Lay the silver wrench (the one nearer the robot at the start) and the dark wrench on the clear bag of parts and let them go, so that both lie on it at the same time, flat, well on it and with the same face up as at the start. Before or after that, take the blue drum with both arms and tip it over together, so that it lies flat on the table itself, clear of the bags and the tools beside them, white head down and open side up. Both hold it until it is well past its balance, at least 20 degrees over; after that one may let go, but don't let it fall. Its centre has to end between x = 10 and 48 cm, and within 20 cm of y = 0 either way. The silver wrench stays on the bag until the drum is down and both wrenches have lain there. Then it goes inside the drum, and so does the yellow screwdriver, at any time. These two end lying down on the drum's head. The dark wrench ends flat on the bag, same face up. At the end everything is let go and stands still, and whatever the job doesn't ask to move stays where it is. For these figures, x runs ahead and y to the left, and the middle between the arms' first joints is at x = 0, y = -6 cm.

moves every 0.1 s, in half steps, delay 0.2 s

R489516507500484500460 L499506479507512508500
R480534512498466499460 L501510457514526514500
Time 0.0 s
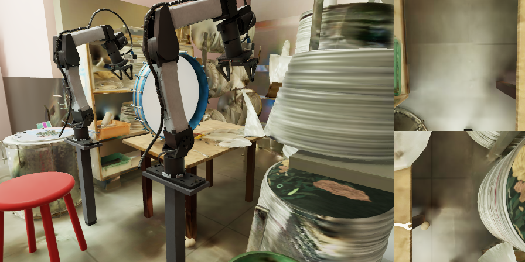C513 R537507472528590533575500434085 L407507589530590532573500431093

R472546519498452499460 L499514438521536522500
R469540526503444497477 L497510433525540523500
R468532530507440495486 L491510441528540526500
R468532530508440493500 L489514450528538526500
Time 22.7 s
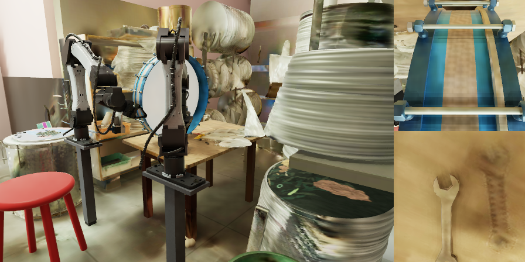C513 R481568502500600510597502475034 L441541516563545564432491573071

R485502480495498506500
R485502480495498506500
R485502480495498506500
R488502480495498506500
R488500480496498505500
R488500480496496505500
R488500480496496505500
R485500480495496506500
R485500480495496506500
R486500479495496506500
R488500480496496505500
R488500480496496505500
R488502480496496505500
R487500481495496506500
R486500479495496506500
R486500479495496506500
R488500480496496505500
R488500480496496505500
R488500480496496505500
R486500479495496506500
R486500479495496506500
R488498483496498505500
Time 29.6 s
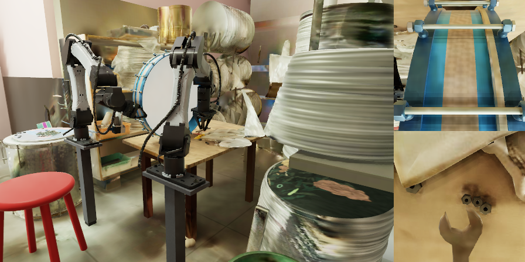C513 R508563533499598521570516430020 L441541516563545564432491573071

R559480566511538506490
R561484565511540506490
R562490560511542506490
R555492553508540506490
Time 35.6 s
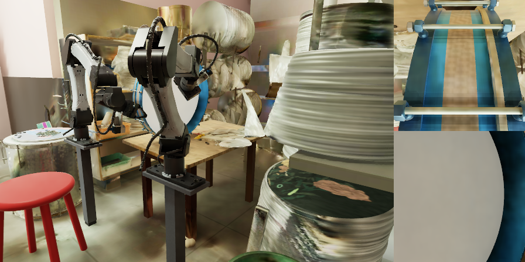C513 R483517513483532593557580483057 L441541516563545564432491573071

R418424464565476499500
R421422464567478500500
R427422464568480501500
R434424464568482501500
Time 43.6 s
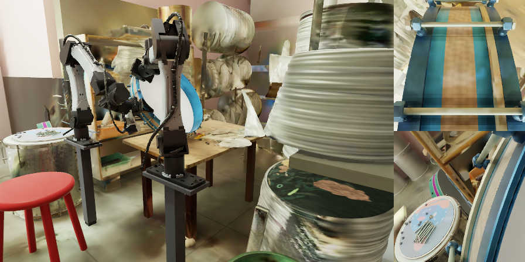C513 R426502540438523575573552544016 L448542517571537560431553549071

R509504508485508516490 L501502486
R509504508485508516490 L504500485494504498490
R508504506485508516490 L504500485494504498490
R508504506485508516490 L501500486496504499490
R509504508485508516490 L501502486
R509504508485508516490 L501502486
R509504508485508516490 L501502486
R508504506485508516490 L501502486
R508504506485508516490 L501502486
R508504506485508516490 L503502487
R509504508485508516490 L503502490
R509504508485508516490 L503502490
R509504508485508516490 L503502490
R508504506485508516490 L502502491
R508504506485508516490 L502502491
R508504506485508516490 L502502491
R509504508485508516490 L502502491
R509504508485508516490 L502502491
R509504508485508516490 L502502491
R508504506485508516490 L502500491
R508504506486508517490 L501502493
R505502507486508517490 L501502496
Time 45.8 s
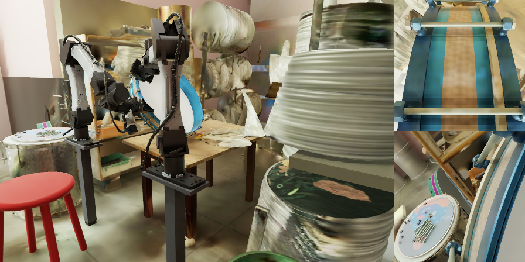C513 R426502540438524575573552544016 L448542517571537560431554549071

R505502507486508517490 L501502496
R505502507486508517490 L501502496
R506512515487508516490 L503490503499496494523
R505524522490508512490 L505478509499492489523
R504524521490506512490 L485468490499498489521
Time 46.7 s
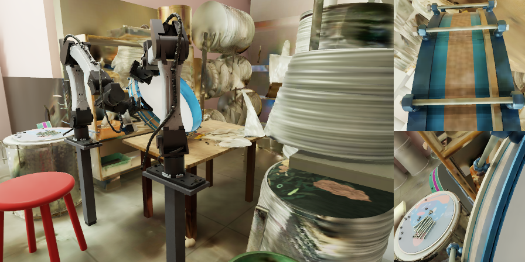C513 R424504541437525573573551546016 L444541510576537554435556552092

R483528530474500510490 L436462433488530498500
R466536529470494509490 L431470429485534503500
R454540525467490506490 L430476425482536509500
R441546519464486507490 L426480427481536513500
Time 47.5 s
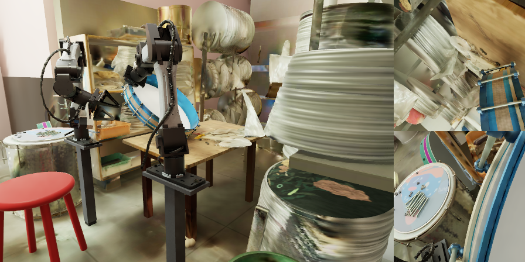C513 R412515546435546560575549544017 L421536482586549511457560568092

R417512492464478519490 L409504460488526540500
R413504486468478520490 L408500467490522544500
R410494481472476521490 L407496471491520546500
R410492478475476521490 L405490477491518549500
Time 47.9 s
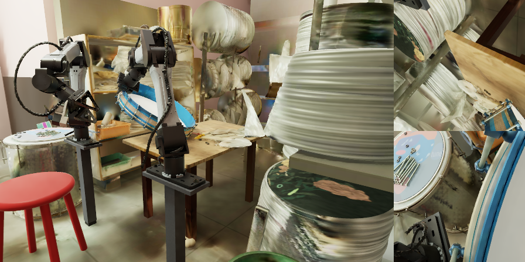C513 R404526546437561548578545544018 L406538472576564493460556573092

R409488475479476519490 L406488483493516553500
R409490470483478517490 L415484490494512549500
R410492468489480517490 L424480498495508545500
R414496466494484513490 L442484505497504536500
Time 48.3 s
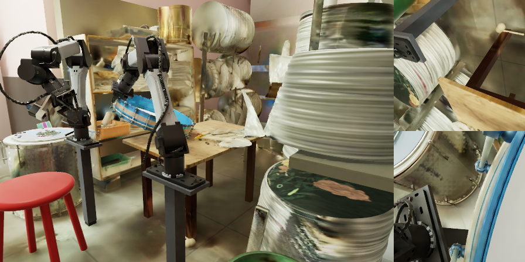C513 R398539543445576535581537546018 L389536466555581481456548576092

R417502463495484509490 L455484507499502530500
R419508473497488507490 L475486508499498520500
R420512484499494507490 L487486507498498512500
R424510489505498509490 L494488508498496506500
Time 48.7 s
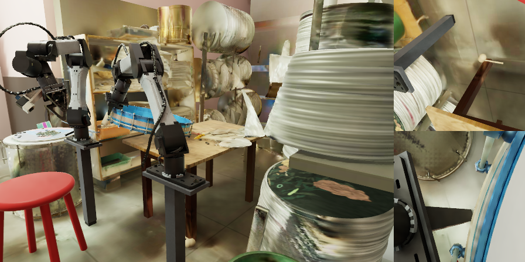C513 R395552539456585530583526550018 L383536465544588479452542577092

R428512488507498511490 L499488507
R430510487510500513490 L501488506
R433516487510500516490 L503488505
R445518489510498510490 L503488505
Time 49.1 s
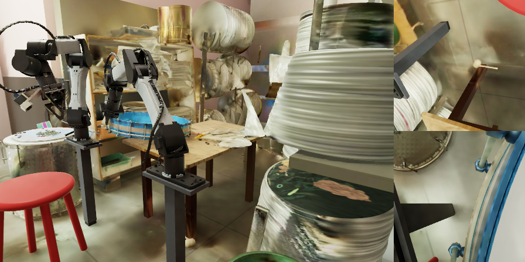C513 R393562539467588534586513550017 L382536465542588479451541577092

R456520490509498508490 L503488505
R468512495507496503490 L503486505
R480508496507496501490 L503488505
R489498501506496499490 L503488505
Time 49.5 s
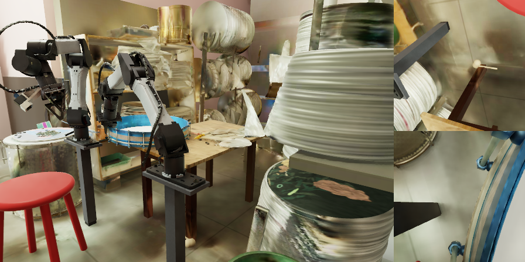C513 R393572538474589537585503552016 L382536466542589479451541577092

R497506500503494493490 L503486503
R496506499502494494490 L503486503
R496504499503494497490 L503486503
R494506498503494497490 L503488503
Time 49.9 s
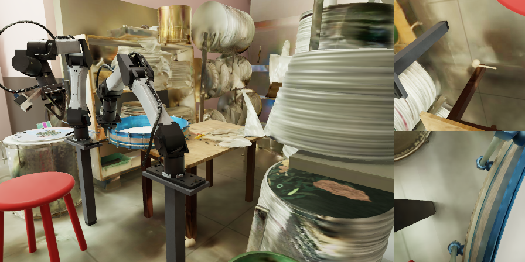C513 R393572538476589538585501552016 L382536466542589480451541577092

R494506498503494497490 L503488503
R494506498503494497490 L503490503
R494506498503494497490 L503492503
R494506498503494497490 L503492503
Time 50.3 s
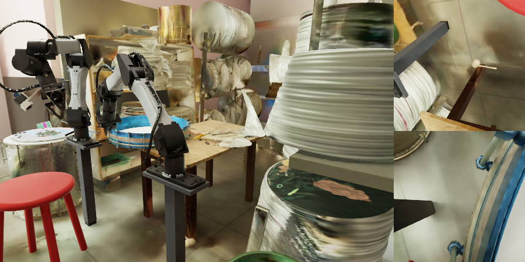C513 R393572538476589538585501552016 L382535466542589479450541576092

R496506499503494497490 L503492503
R496506499501494498490 L502494501
R496506499501494498490
R496504499501494498490
R496504499501494498490
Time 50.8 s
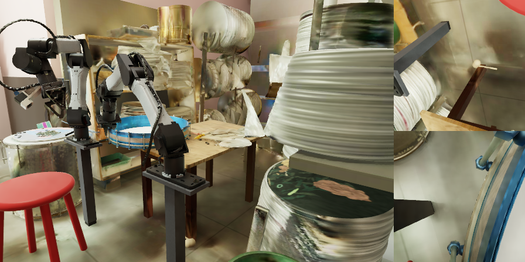C513 R393572538476589538585500552016 L382534466542588478450542576092

R496504499501494498490
R496504499501494498490
R496504499501494498490
R496504499501494498490
R496504499501494498490
R496504499501494498490
R496504499501494498490
R496504499501494498490
R496504499501494498490
R496504499501494498490
R496504499501494498490
R496504499
R508498493497502497528
R519492487491510498528
R529488480486524499524
R546484475477540502500
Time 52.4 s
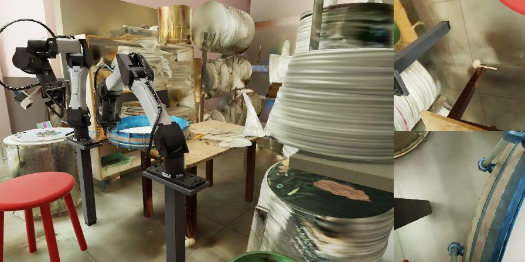C513 R392572537476589539581497558042 L382534466542588479450542576093

R543450478482534503500
R535414479488526506500
R538380485497518507500
R544358487501512511500
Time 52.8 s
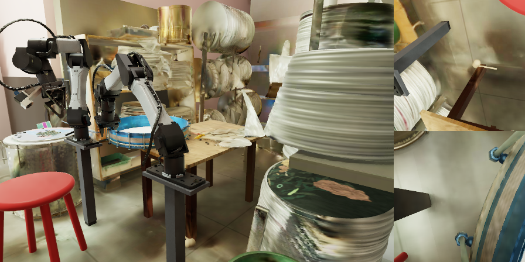C513 R393571535478591536582497558043 L382534466542588479450542576093

R571376488498530512500
R596404493492548509500
R596444493487554507500
R614476492481560505500
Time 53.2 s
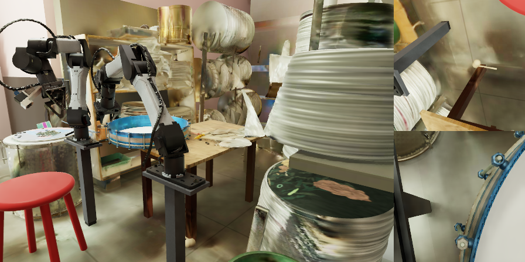C513 R395550536473586543581496559043 L382534466542588479450542576093

R627492490478566505500
R637490490479568506500
R642476494484572507500
R640468495487572510500
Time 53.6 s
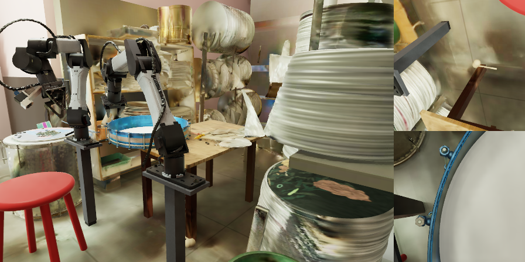C513 R405550537479588543588497548043 L382534466542588479450542576093

R636468492488572511500
R635476489487572510500
R635480486487572510500
R633482485487572510500
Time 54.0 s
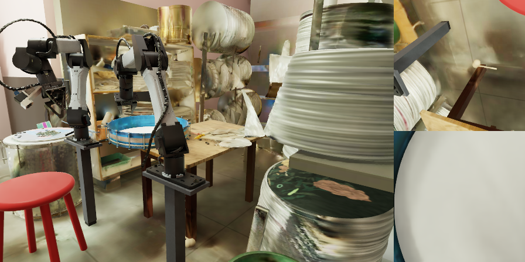C513 R420546540486587547595499530043 L382534466542588479450542576093

R637486480487572510500
R637486480488572508500
R637488477490572510500
R635492476490572510500
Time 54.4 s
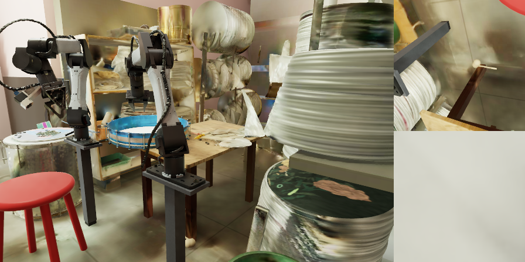C513 R435544542495588548599500511043 L382534466542588479450542576093

R635496473490572510500
R635496473490572510500
R605496469490560510500
R602496467491560511500
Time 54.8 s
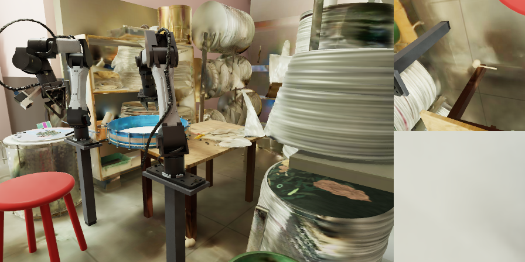C513 R452543544504588547599501489043 L382534466542588479450542576093

R607496466491562511500
R621496465491568511500
R603496465492560509500
R604496464492562509500
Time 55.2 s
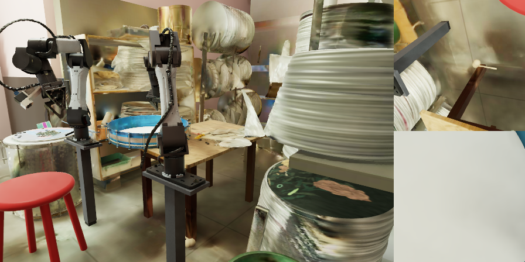C513 R461544545508589545597502478043 L382534466542588479450542576093

R604496464492562509500
R616496462494566511500
R600496463492560509500
R600496465495562509500
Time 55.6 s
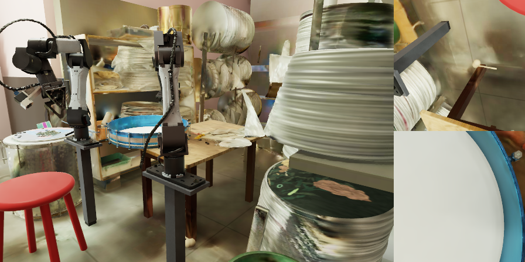C513 R473544546514589543593503464043 L382534466542588479450542576093

R600496465494562511500
R612496470494566511500
R595498469495560509500
R596510467492562509500
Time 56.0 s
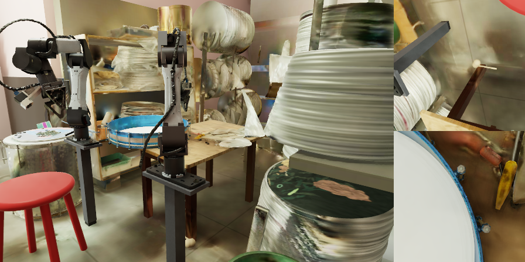C513 R487542546520589541586505448043 L382534466542588479450542576093

R596520464490562510500
R608518469488566511500
R593516465490560510500
R594516460491562508500
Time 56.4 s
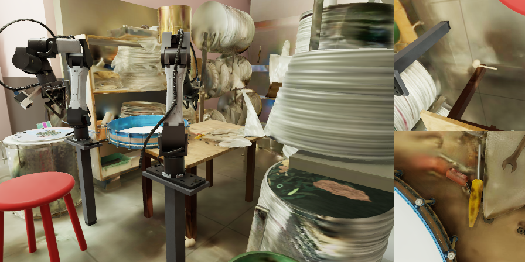C513 R499543548525589538577505437043 L382534466542588479450542576093

R592522459490564510500
R599524464491568511500
R606538465492562509500
R607550460491554508500
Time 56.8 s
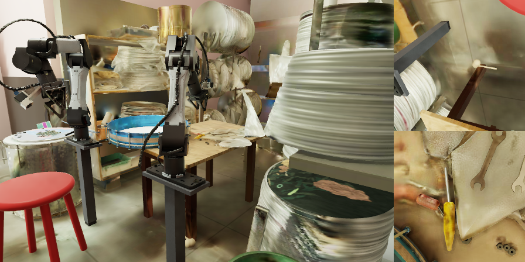C513 R510544550529590534567506426043 L382534466542588479450542576093

R597554463492546509500
R575544471495540506500
R563542476498536506500
R550536479499532507500
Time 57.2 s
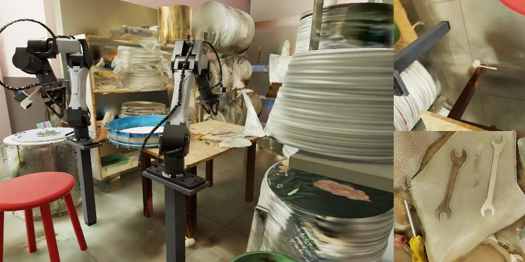C513 R522551548531591528560504420043 L382534466542588479450542576093

R549538478499530507500
R544540474498530509500
R542538470497530510500
R536538468497530510500
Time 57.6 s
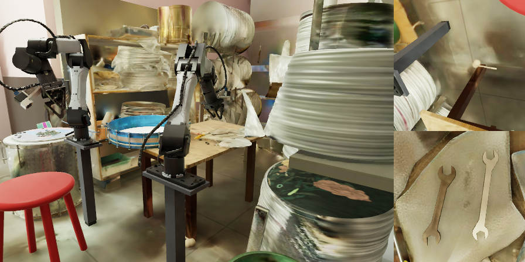C513 R526554550533590529560504420043 L382534466542588479450542576093

R529538467496530512500
R528538466496530512500
R527540463493530512500
R527538463493530512500
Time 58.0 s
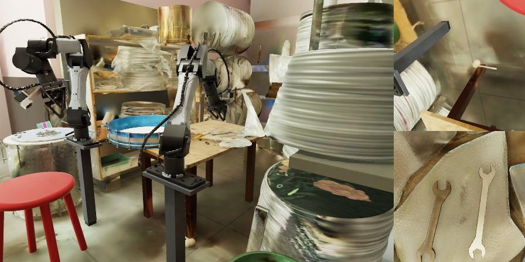C513 R529556552533589530560505420043 L382534466542588479450542576093

R526534462494530511500
R523526462496530512500
R519520464497530510500
R517520460496530512500
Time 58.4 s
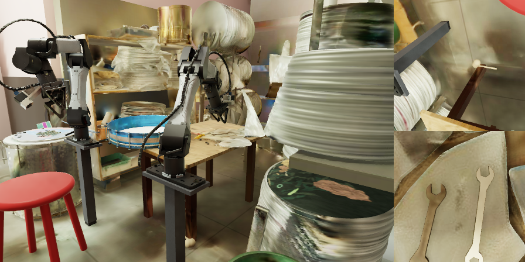C513 R531559552533590529560504420043 L382534466542588479450542576093

R516522459496530512500
R516522459496530512500
R516522459494530513500
R516520459494530513500
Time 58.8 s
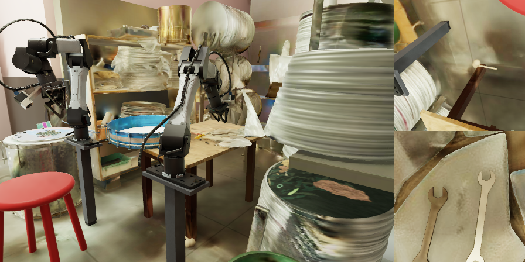C513 R531559552533589530560504420043 L382534466542588479450542576093

R516520459494532513500
R517520457496532512500
R517520457496532512500
R517520457494532513500
R515520456493532512500
R515520456493532512500
R515520456493532512500
R515520456493532512500
R515520456493532512500
R514520460496530512500
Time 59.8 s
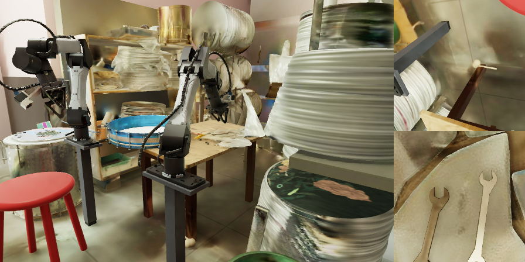C513 R531559552533590530560504420043 L382534466542588479450542576093

R508516468497526510500
R500514477498522509500
R497508485499518507500
R496508486501518506500
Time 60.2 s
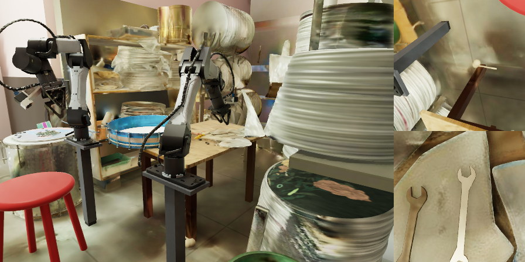C513 R533560548532591525555504417043 L382534466542588479450542576093

R496508489501518506500
R498506490502516504500
R498506490502516504500
R498506490502516504500
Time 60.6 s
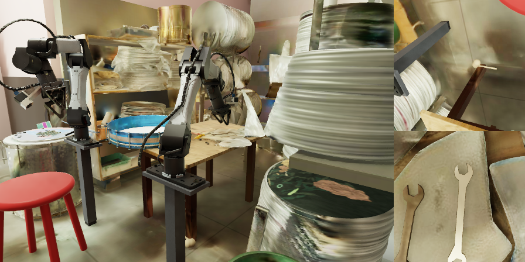C513 R533560548532591525555503416043 L382534466542588479450542576093

R510530503502516504488
R521550515502516504488
R529560521502516504493
R528554523505516504500
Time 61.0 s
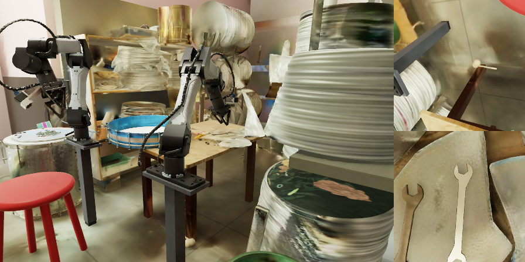C513 R534566549532592522554502416032 L382534466542588479450542576093

R521534522509514502500
R515518523512514502500
R512512523512512502500
R510512519512512502500
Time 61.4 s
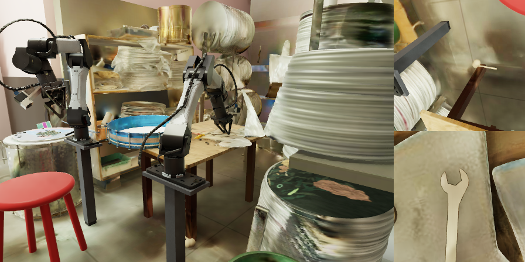C513 R537573550531593520553500415032 L382534466542588479450542576093

R507512513510512503500
R505512509509512505500
R501516506509514505500
R500522503506514505500
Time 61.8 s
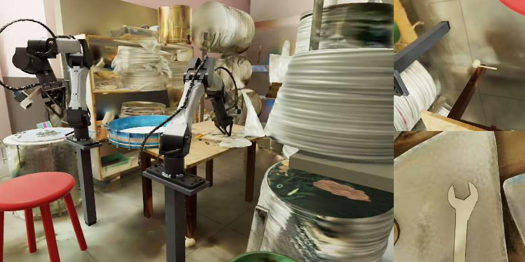C513 R538575552532592522553502416032 L382534466542588479450542576093

R498526499505514507500
R498522499503514505500
R497518497503514505500
R498518496503514505500
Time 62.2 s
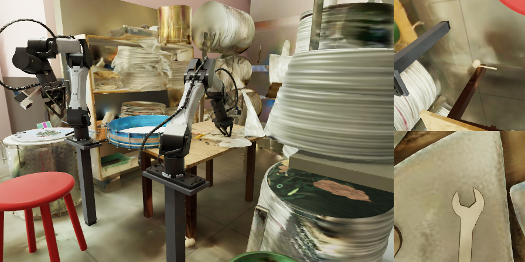C513 R538577552532592523553503416032 L382534466542588479450542576093

R498518496503514505500
R497518495502514507500
R497518495502514507500
R497518495502514507500
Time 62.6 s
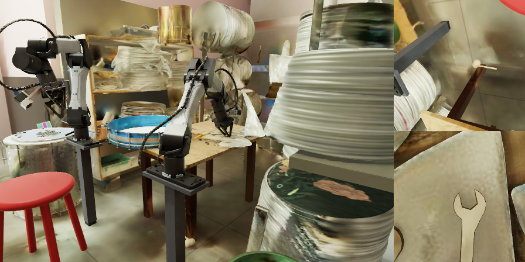C513 R538577553532592524553503416032 L382534466542588479450542576093

R497518495502514507500
R497516495502514507500
R498516493502514507500
R497516495502512507500
R497516495502512507500
R497516495502512507500
R497516495502512507500
R497516495502512507500
R495516493502512507500
R497516495501510506500
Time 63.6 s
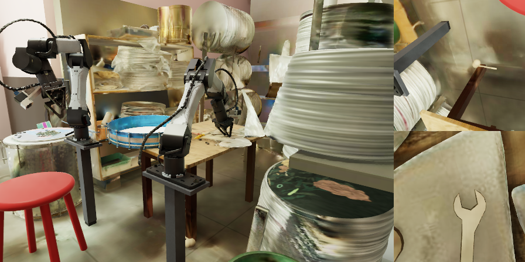C513 R538577553532592524553504415032 L382534466542588479450542576093

R495516493499508504500
R495514493499506504500
R496516492499504504500
R495516493499504504468
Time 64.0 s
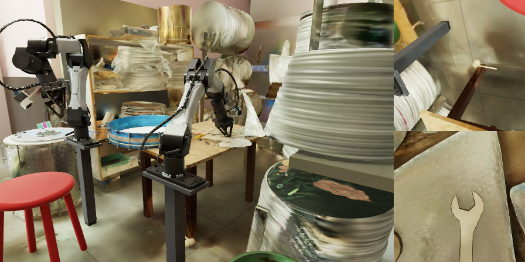C513 R539577553532592524550505414032 L382534466542588479450542576093

R495514493497504503468
R493514492496504505486
R492514491496504505487
R491514492496504505487
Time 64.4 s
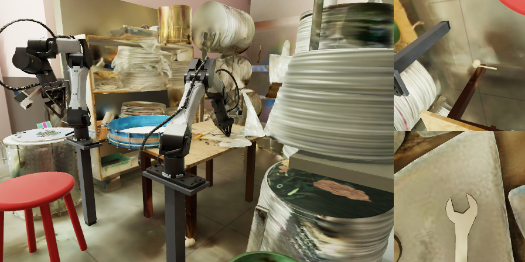C513 R539577553532591524550505413013 L382534466542588479450542576093

R492514491496504505487
R492514491
R491514492
R492468488
R490424484
R490380481
R493344484
R470330483503500500490
